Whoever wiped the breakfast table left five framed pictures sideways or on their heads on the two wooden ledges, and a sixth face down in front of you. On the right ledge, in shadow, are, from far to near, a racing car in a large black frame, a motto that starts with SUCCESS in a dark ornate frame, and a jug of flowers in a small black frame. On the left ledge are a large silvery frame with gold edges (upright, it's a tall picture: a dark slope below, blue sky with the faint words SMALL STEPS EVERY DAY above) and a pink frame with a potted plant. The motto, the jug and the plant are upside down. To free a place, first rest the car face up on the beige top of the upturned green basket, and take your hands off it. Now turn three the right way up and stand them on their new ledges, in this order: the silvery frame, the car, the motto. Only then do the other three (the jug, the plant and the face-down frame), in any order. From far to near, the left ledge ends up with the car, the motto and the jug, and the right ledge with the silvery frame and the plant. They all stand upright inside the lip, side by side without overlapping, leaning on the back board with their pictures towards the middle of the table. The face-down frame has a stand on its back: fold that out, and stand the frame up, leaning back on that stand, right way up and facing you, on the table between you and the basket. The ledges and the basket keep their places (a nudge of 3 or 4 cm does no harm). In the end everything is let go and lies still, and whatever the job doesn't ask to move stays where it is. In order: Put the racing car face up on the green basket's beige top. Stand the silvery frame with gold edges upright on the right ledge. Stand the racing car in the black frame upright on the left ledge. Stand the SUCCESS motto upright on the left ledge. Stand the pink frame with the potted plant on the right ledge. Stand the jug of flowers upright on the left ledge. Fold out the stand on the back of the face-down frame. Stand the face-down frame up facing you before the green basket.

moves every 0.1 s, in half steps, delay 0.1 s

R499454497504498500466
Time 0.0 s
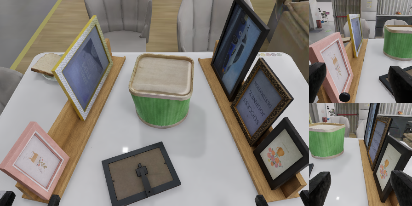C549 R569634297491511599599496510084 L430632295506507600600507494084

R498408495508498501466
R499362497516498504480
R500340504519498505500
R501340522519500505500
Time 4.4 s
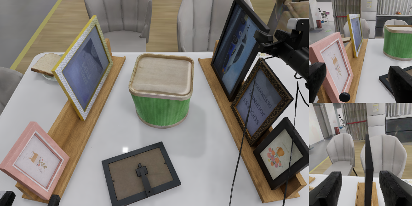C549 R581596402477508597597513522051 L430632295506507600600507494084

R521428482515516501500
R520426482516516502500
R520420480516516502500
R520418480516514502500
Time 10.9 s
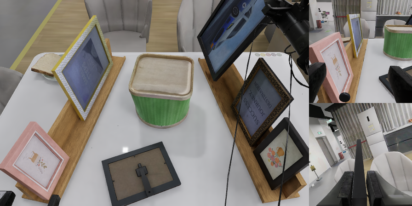C549 R582571408488485598589542518015 L430632295506507600600507494084

R491414420524492558490
R467440426522486557490
R443474434520482554490
R428494440519482552490
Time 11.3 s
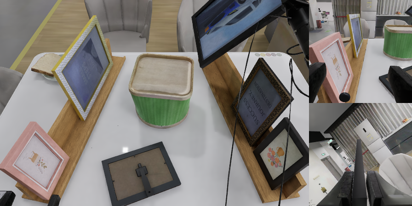C549 R581567398496480598574565516014 L430632295506507600600507494084

R438486449523484541490
R443482451527486538490
R447478448530490539490
R447478446532494540490
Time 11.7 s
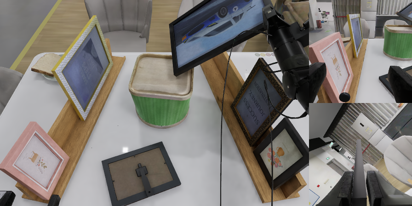C549 R572577394496484599561578515015 L430632295506507600600507494084

R447480448532498541490
R450484452529502543490
R455488454529506543490
R461492456527510542490
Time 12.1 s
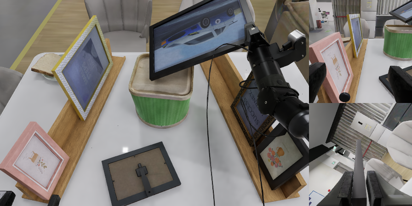C549 R560586388498486599545588514015 L430632295506507600600507494084

R466494460526514539490
R468498460522516538490
R485480471524514528490
R486490474521514525490
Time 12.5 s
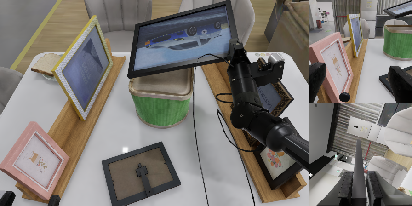C549 R550594382505488599528595510015 L430632295506507600600507494084

R481502476519516524490
R471520474516516527490
R477512481516514521490
R477516481513514517490
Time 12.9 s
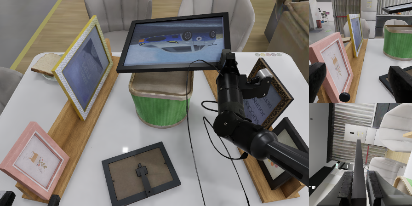C549 R545600379512492599515599506015 L430632295506507600600507494084

R475520480513514517490
R470528478510514519490
R476516483512512513490
R476522485511510510490
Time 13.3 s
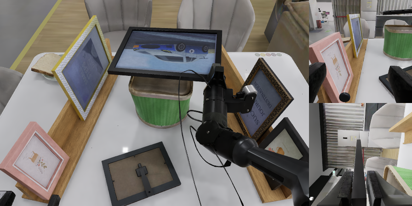C549 R540610375519501598504600498015 L430632295506507600600507494084

R474528484512508509490
R476526483512508509490
R484528492516504504490
R492520499520502499490
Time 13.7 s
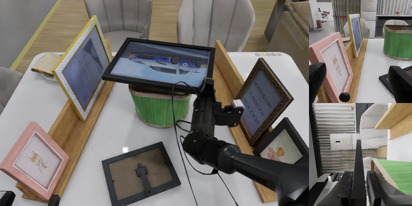C549 R534621372522510597497600491015 L430632295506507600600507494084

R499506504523502496490
R498496506524502494490
R498488506526500493490
R498492506524500492490
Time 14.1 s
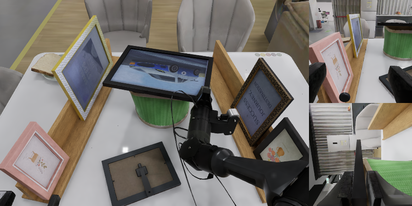C549 R534627372523510597496600491015 L430632295506507600600507494084

R498494506522498493490
R498492506520498492490
R498494506518498492490
R498498506518496492490
